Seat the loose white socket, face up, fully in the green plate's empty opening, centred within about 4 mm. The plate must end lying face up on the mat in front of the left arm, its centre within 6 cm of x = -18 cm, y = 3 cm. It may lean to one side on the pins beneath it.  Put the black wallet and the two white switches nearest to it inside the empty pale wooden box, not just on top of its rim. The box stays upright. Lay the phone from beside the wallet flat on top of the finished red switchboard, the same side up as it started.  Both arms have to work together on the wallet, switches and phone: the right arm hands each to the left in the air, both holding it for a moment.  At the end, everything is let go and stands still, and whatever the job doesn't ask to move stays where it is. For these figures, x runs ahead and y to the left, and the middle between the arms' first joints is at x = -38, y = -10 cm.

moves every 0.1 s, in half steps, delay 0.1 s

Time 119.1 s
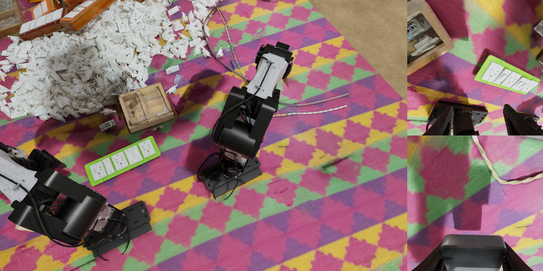C565 R546690360501600500596499473063 L398681302518596520553474581061

R438478484501512498490 L519486516510528532500
R434480484500514500490 L520486519512530533500
R445482485498510499490 L514490516510524528500
R441480483500512500490 L520486519516526531500
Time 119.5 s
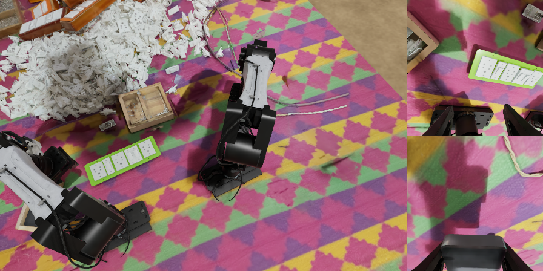C565 R535688359501600501596499474063 L405680304511597521568477570061

R437480483501514498490 L521484524518528531500
R448480487501512498490 L514488521515522528500
R444478487501512498490 L517482524519524530500
R440476490501516498490 L519482528522526531500
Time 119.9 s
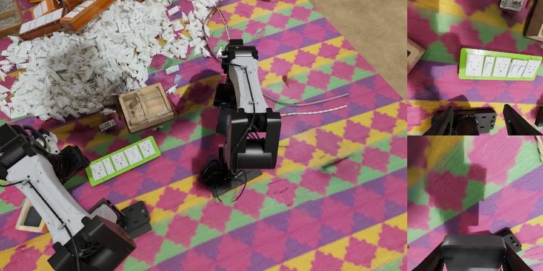C565 R523687358500600500597500475064 L413678307505596527581480555061

R449476494504512497490 L511486526519520528500
R445472497505514498490 L517480529525520526500
R440470499505516498490 L518478534527520527500
R449472499505512498490 L512482533522518523500
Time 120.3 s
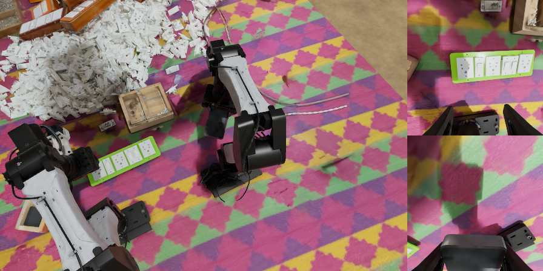C565 R513686356500600499596499473064 L420676308501594535590484540061

R444472500505514498490 L516480535527518523500
R439472500505516498490 L518474539533518524500
R448474500505512498490 L515478537529514522500
R444474500505514498490 L518472540533514519500
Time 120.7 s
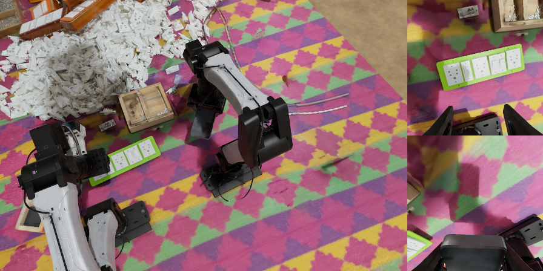C565 R502684355501600499597499474064 L428676310502590543597487522061

R439472500504516500490 L519468546538516517500
R447474502504510500490 L514470543535512516500
R443474502506512501490 L521466547540514514500
R436472501506512501490 L527462552543516513500
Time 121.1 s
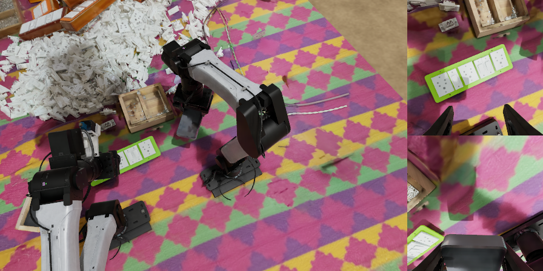C565 R493682354501600498596498472064 L434675312505585552599490507061

R445474501506510501490 L521464547537512510500
R440474503506510501490 L526458551544512507500
R435472500506510501490 L530454556547514504500
R445474503506508501490 L526458549543512504500
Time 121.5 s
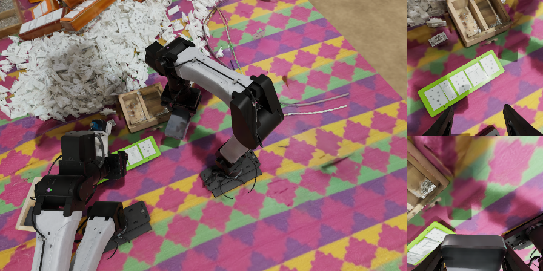C565 R483680354502600499595498470064 L440674315510580559599494492061

R445474501506508501490 L530452551545512500500
R453476500504510500490 L527448552544510498500
R447474502506508501490 L533450550544512498500
R462478501504506500490 L522450545539506498500
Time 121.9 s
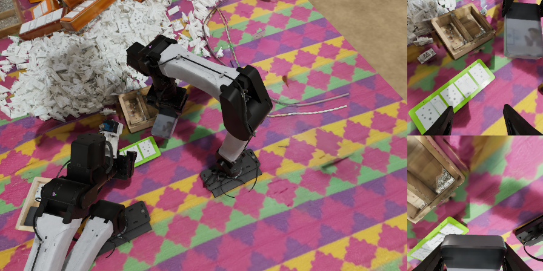C565 R474679353502600499595498470064 L446674318517573566598496479061

R472478502504508500490 L518450543538504497500
R477478502504508500490 L515450541537502494500
R475478501504506500490 L516452539535504493500
R478480500 L517452538533504492500
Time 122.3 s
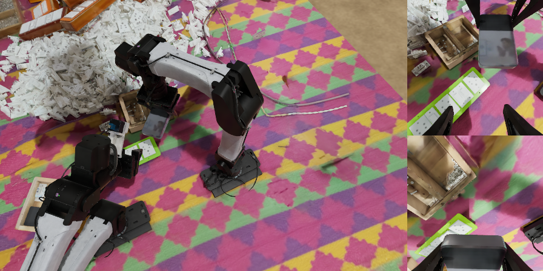C565 R468678353501600499595498468064 L450673320522568570596497473061

R482482500 L518452536532504494500
R484480501 L518452534532506494500
R484480501 L518452531530506493500
R482480500 L516452531530504493500
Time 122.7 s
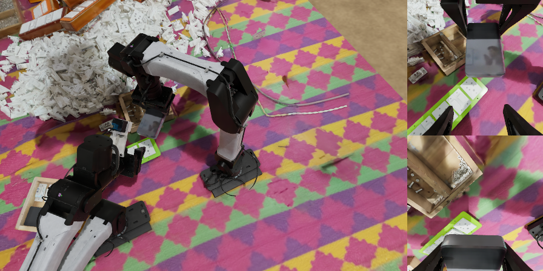C565 R465677353502600499594498467064 L452672322525565572595497469061

R487482500 L515452528528504494500
R493484501 L511454526528502494500
R499484502 L507454526525500495500
R501484503 L505458525523498494500
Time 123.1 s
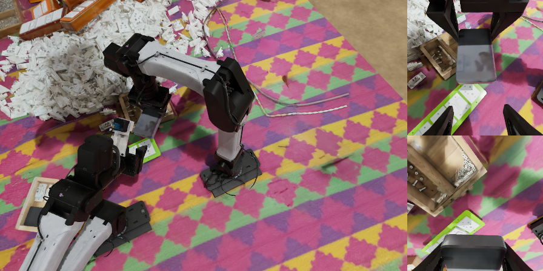C565 R463677353502600499594498467064 L453672322527562573594498467061

R501484503 L504458522522498496500
R501486503 L504458522522498496500
R501492503 L503462520521498495500
R504496502 L500468518516498495500
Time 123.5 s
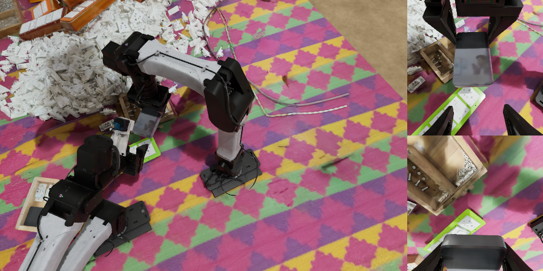C565 R462675353501600500594499466064 L454670323529559575594498466061

R503496504 L500478513511498497500
L500488509507498499500
L500494504
hold
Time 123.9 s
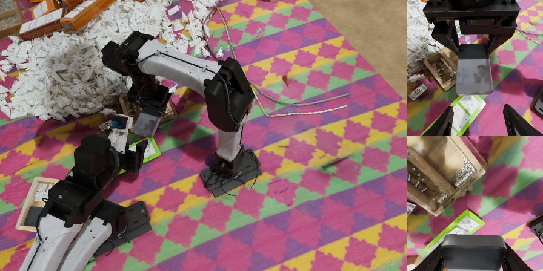C565 R463675353502600501594498466064 L454666325529554579594498466061

hold
L499504497
L499504497
L499504497
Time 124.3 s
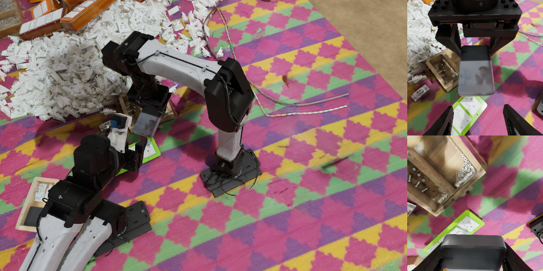C565 R463675353502600501594498466064 L454666326528553580594499467061

L501504498
L501504498
L501504498
L499504497
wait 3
L503514513499502497530
L506524528502502496530
L511528539502502496516
L519518546505504496500
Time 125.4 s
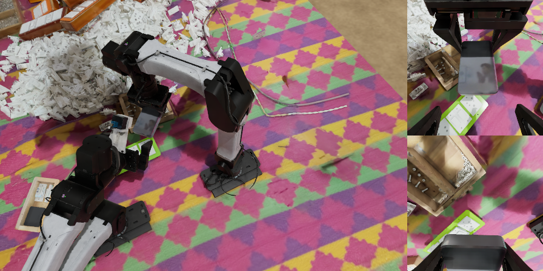C565 R463675353502600501594498466064 L454670327527555579595498468090

L520504544508506497500
L518494540511504497500
L516490535511504497500
L513492531509504496500
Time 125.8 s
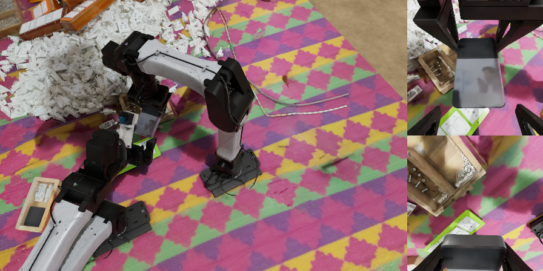C565 R463675353502600501594498466064 L455674331528556578595498468090

L512494529508504497500
L511494523506504496500
L510494521506504496500
L510496521505504498500
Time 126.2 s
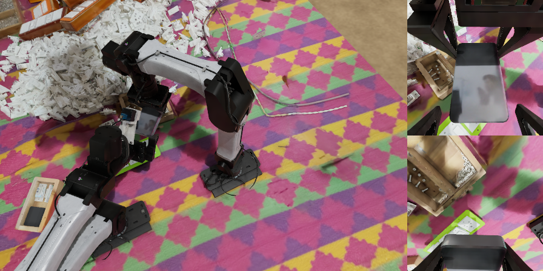C565 R463675353502600501594498466064 L457675335528555579595497468090

L509498518505504498500
L508496515505504498500
L505492512505504498500
L506490510505504498500
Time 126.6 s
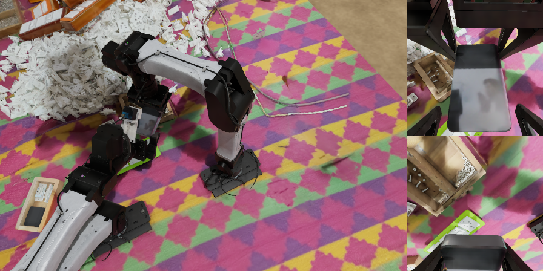C565 R463675353502600501594498466064 L457676336529555579595497468090

L504492509
L505492507
L504494506
L503494504
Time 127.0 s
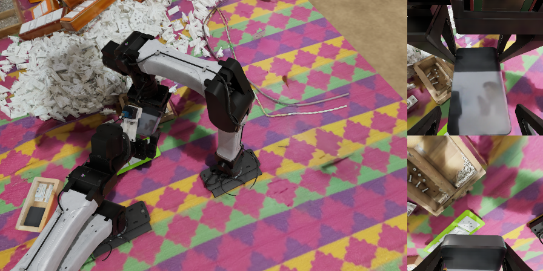C565 R463675353502600501594498466064 L458675337530553579594497467090

L501496503
hold
hold
L500500500500498500460
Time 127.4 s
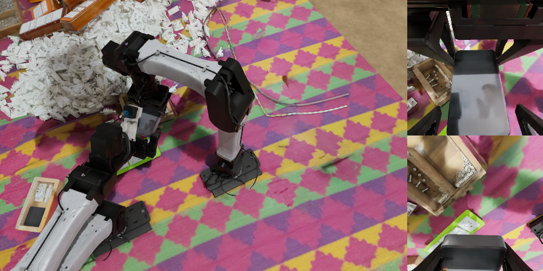C565 R463675353502600501594498466063 L458675337531552579594497466090

L500500500500498500460
L500500500500498500478
L500498500500498500487
L498500499500498500487
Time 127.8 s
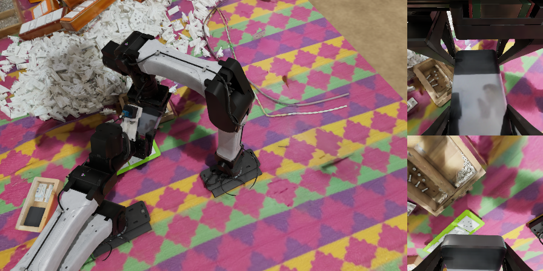C565 R463675353502600501594498466063 L458675337530552580594498466063

L498498499500498500487
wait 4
R498502499499500502525
R498502499499500502525
R500502500500500500518
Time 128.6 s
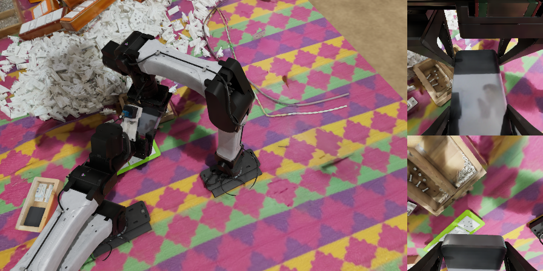C565 R463675353501600501594499467078 L458675337530553580594497467063

R504502497
R504504497 L501496503
R504504497 L501496503
R513494522505500496500 L491496473
R520484548507500495500 L483494446
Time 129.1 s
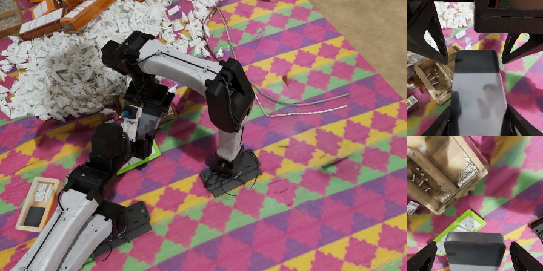C565 R462674353500600501594500467087 L457675337529554579594497467063

R523480552510500494500 L479500440
R523486543511496492500 L456520462491494509490
R525500522507490490500 L435546487477484518490
R523504512505488491500 L421554500473480522490
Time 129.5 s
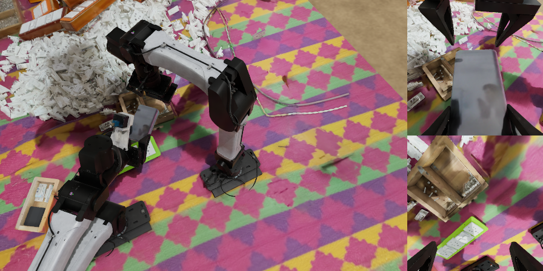C565 R464671360499600506594503465087 L453672331527549583595498470063

R523502512506488492500 L423540497477484519490
R526500511508490493500 L426522496480488517490
R526498511508490493500 L424514495481488515490
R522500509507492495500 L451506495487498512490
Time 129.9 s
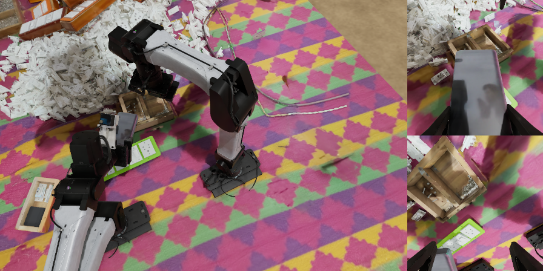C565 R466670361499600508595503469087 L437679331508562578599505486063

R521502511507492495500 L454510490487498507490
R521504511507492495500 L448510483487498504490
R520502513509490496500 L431512481485492503490
R516502513507492495500 L453508487487498503490
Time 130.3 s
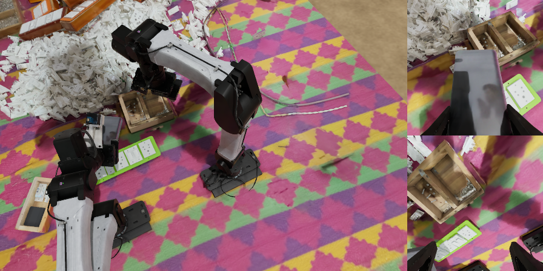C565 R468669361499599511596504473087 L426681329497568573600508496063

R518502514507492495500 L460508482489500499490
R518504514507492495500 L454508476490500497490
R521502515509492496500 L437506470490492497490
R518502514509492496500 L457504478493498496490
